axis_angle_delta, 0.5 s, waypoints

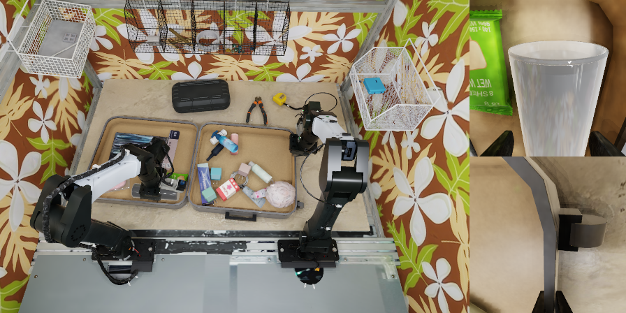R 354 -294 52, 7 15 -99, -8 -98 -15, 9. L 201 217 46, 0 0 -100, -100 8 0, 66. Camera -150 -43 958, 47 -2 -88, 0 -100 2

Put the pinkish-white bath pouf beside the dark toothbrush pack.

right gripper: 0.5
left position: -0.1 -1.6 5.2; rotation: -0.50 -0.07 0.86 1.2; gripper: 6.6
